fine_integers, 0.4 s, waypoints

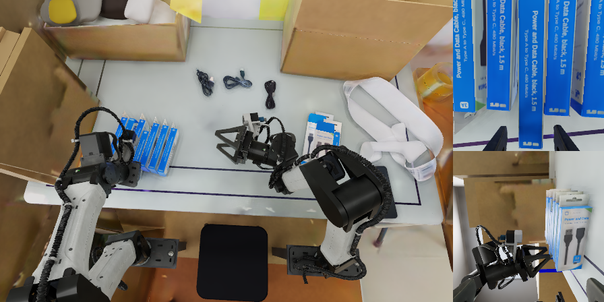R 315 50 126, 26 97 -2, -2 -1 -100, 94. L 231 313 77, 35 1 -94, -16 -99 -7, 41. Camera 45 20 817, 33 1 -94, 5 -100 0
31528,5041,12646,-15776,2249,-1917,9400,23081,31263,7671,-30428,2610,-5450,4079

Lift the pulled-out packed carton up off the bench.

31526,5039,12650,-15773,2249,-1917,9400,23178,31561,3972,-30452,2668,-5401,4170
